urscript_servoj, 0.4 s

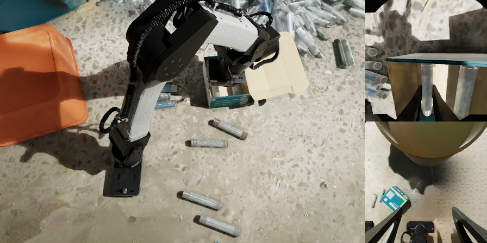R joints -12 78 97 -84 -6 -12, 277 -273 307, 44 0 -90, 1 -100 0, 94. L joints 37 112 71 -54 -18 -60, 229 463 24, -25 20 -95, 96 13 -23, 19. Camera 145 1 750, -1 42 -91, 100 3 0
servoj([-0.2139, 1.3595, 1.6973, -1.4635, -0.0977, -0.2055]) # right
rq_move(0) # right
servoj([0.6375, 1.9633, 1.2399, -0.9420, -0.3137, -1.0558]) # left
rq_move(203) # left

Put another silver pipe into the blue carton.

servoj([0.6375, 1.9633, 1.2375, -0.9412, -0.3137, -1.0554]) # left
rq_move(169) # left
